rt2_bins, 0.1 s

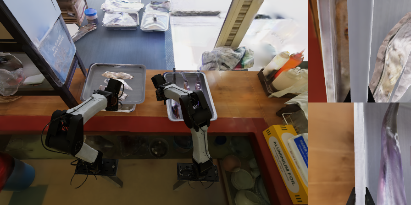R 454 -91 36, 51 -18 -84, 9 -96 26, 12. L 343 225 91, 47 17 -86, 87 3 48, 11. Camera -165 -19 898, 54 0 -84, 5 -100 3

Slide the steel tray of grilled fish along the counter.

0 128 128 128 128 128 128 255 126 128 125 128 131 128 255
